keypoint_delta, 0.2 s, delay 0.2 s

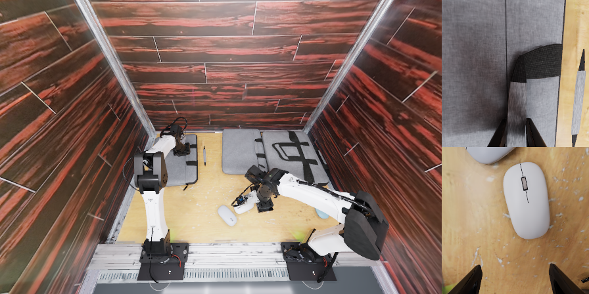R 175 718 233, -5 100 -2, -19 1 98, 75. L -224 757 559, 16 94 31, 97 -20 10, 18. Camera 801, 0 78 63, 100 1 0

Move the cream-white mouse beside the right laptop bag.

R457503506528502508492497506 L501503498484505492520498495
